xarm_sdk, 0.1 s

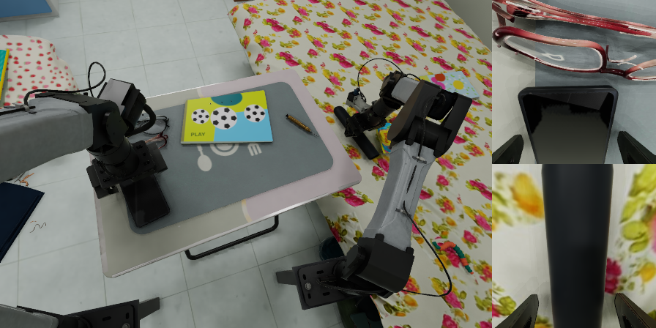R 431 -551 -171, 7 3 -100, 21 -98 -1, 74. L 281 148 20, 1 1 -100, 32 -95 -1, 92. Camera 52 -1 569, 38 -16 -91, -19 -98 10
right.set_servo_cartesian([431.1, -551.1, -171.4, -179.3, -4.4, 12.4])
right.set_gripper_position(683)
left.set_servo_cartesian([280.7, 148.3, 20.3, -179.6, -0.4, 18.7])
left.set_gripper_position(845)

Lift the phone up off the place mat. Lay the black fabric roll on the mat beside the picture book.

right.set_servo_cartesian([431.1, -551.3, -171.4, -179.3, -4.4, 12.4])
right.set_gripper_position(685)
left.set_servo_cartesian([278.8, 148.6, 14.5, -179.1, 0.5, 18.7])
left.set_gripper_position(848)
